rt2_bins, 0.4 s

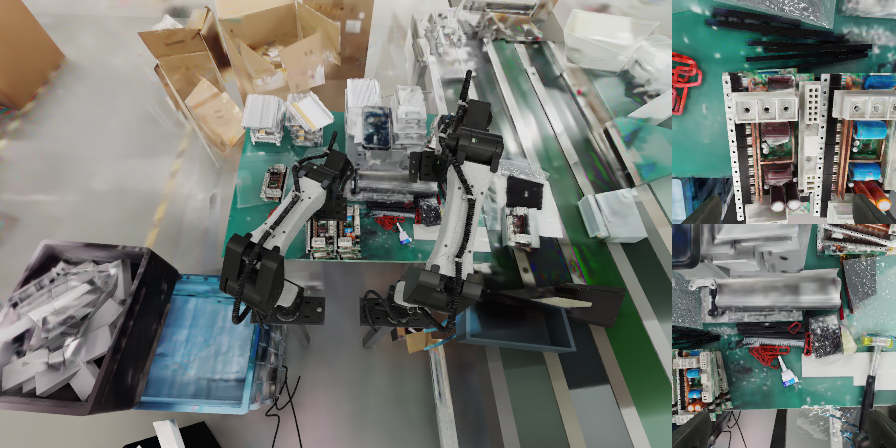R 272 -203 301, 46 0 -89, -3 -100 -2, 94. L 236 59 137, 19 -1 -98, 4 -100 2, 77. Camera -185 36 905, 46 -1 -89, 2 -100 2

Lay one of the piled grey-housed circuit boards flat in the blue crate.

0 128 128 128 128 128 128 0 128 128 128 128 128 128 49
